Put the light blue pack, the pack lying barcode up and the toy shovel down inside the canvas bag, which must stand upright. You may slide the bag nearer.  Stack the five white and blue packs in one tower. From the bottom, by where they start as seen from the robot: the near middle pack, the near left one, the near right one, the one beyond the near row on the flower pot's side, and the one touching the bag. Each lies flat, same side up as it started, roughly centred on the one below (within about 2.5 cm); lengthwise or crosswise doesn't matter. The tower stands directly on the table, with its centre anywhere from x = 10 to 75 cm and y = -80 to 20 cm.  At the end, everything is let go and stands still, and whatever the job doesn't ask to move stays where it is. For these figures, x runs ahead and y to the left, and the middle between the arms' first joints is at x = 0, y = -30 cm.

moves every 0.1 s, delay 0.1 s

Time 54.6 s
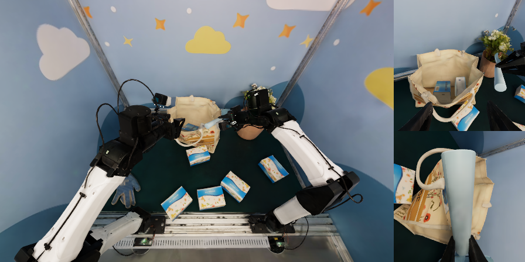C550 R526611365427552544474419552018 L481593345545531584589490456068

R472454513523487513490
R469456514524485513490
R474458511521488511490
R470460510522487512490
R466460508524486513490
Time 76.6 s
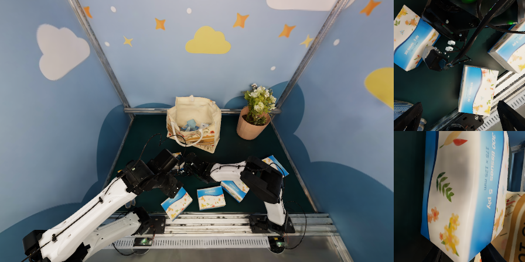C550 R482689344446563556478426563045 L473655299518596522578499437094

R500506500 L481517456487504512500
R501506500 L481515457487504511500
R511499498499499498500 L485511470491503508500
R521492495498499497500 L488507483495501505500
R534488489494500495500 L490505491498500503500
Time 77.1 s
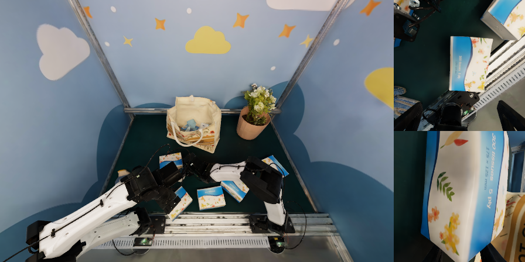C550 R482690343447564555477427564045 L471658288510599510574499432094

R541482483492500494500 L492504493
R533484488493500496500 L492504493
R534494483488502494512 L492504494
R538506475483503490512 L492504494
R535511476484503490507 L492504494
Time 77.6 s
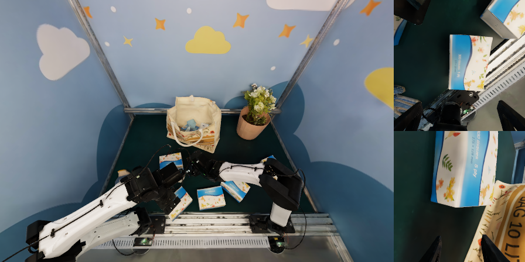C550 R493682338451572549474434570056 L471658288510599510573499432094

R539505475482504489508 L493504495
R542500475480505488508 L495503497
R546490475478506488512 L497502499
R544478478478506490509
R535478482483505493500
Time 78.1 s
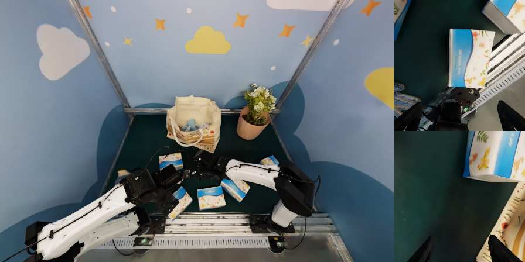C550 R506678331465587534472455585072 L469659286509599509573499432094

R534477480484505494510
R535478476483505494510
R531479478485505495505
R530482471486505495511
R530489462485506494510
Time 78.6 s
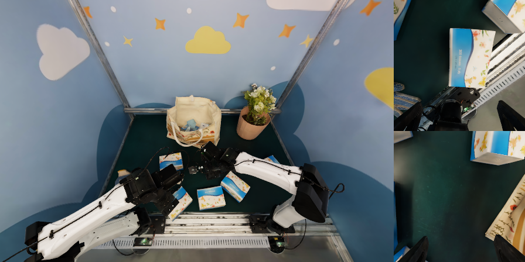C550 R515670326471592525475468591086 L469659286509599508573499432094

R528495462486505494505
R524500457486505494500
R520505451485504493500
R519509450485504493500
R517511450485504492500
